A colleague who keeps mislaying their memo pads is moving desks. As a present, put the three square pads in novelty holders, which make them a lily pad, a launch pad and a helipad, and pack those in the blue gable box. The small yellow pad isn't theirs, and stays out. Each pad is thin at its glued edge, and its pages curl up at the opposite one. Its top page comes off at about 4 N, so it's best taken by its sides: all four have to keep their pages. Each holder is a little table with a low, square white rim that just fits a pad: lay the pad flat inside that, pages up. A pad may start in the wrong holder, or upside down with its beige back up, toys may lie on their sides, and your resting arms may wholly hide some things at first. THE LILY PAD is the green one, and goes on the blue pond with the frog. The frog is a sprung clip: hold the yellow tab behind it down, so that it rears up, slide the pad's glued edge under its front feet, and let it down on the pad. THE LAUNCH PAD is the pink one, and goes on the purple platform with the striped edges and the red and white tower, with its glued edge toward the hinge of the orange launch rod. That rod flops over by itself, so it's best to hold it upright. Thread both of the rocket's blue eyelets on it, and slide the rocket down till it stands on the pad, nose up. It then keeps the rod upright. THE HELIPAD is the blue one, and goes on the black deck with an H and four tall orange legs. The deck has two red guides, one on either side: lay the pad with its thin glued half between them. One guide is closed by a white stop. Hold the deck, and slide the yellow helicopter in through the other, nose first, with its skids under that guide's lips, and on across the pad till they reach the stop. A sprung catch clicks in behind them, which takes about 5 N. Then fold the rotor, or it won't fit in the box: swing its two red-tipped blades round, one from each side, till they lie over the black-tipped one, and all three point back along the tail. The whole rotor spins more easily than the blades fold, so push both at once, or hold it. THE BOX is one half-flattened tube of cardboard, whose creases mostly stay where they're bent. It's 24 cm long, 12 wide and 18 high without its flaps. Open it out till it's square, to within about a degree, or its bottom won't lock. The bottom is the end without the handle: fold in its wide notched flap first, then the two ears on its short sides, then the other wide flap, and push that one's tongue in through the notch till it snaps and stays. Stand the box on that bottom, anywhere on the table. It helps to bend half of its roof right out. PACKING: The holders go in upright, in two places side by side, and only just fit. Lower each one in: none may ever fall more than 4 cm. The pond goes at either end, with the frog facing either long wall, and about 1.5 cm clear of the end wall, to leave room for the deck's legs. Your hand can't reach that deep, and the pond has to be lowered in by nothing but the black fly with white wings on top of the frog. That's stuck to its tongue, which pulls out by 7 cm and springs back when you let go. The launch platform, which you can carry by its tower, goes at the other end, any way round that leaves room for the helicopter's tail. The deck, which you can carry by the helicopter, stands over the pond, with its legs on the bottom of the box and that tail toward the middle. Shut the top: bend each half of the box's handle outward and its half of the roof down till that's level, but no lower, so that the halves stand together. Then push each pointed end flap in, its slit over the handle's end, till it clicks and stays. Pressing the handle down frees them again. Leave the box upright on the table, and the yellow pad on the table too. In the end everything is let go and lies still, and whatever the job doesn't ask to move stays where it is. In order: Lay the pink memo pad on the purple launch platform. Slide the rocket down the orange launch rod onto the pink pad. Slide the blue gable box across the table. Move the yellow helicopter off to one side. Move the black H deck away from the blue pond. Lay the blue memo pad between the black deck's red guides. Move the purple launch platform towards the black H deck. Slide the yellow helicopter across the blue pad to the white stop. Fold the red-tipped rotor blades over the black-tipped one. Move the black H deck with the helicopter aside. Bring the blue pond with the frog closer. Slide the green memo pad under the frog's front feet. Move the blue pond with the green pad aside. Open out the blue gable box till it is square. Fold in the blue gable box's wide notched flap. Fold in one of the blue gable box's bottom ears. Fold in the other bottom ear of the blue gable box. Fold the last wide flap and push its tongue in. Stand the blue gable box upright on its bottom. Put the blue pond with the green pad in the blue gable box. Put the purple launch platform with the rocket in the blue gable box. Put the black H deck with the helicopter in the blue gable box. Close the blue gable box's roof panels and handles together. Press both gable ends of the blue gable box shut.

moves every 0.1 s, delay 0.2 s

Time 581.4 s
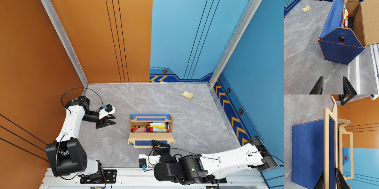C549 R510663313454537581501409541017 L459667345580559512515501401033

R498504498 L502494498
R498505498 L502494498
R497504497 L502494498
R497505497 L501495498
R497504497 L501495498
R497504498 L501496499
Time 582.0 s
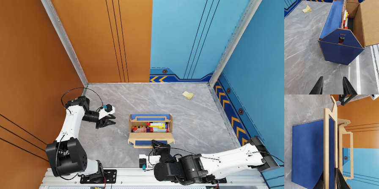C549 R510663313454537581501409541017 L460667345580558512514501401033

R497505498 L500496499
R497504497 L500496500
R497504497 L500496500
R497504497 L500496500
R498504498 L500497500
R497505497 L500497500
R497504497 L500497500
R497505497 L500497500
R497504498 L500497500
R498504498 L500497500
R497504498 L500497500
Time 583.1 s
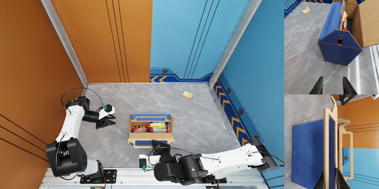C549 R510663313454537581501409541017 L460667345581558512514501401033

R497505497
R497504497
R497504497
R497504498
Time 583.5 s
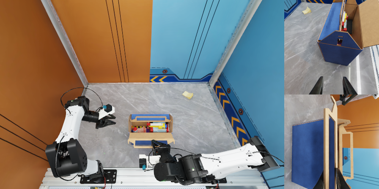C549 R510663313454537581501409541017 L460666345581558512514502401033

R497504498498498499494
R497504497498498499494
R497505497498498499492
R498506497498498499493
R498506498498498499495
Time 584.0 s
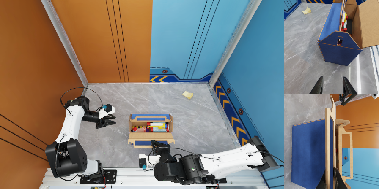C549 R510663313454536581501409541010 L460666345581558513514502401033

R498507497
R498507497
R498507497
R498507498498498499504
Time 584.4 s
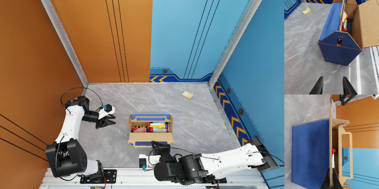C549 R510663313454536581501409541003 L460666345581558513514502401033

R498507498
R498507497
R498507497
R498507497
R498507498
R498507497
R498507497
R498507497
R498507498
R498507498
R498507498
R498506497
R498499502494498499500
R498491508489498499500
R498485515485498499500
R499483519483498499500
R499488520483497499500
R499492521483497499500
